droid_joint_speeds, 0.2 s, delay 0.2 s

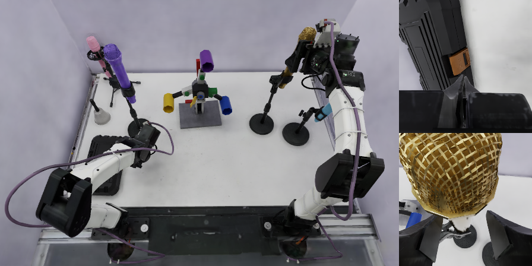R joints -10 94 98 -28 -23 0, 477 -320 358, 91 25 -35, 20 -97 -16, 65. L joints -26 78 42 -41 -35 -3, 238 300 83, 42 44 -79, -19 -81 -55, 0. Camera -157 12 948, 51 1 -86, -1 -100 -1

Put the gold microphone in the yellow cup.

[0.01, 0.01, 0.02, -0.02, 0.01, -0.01, 0.30, 0.00, 0.00, 0.00, 0.00, 0.00, 0.00, 1.00]
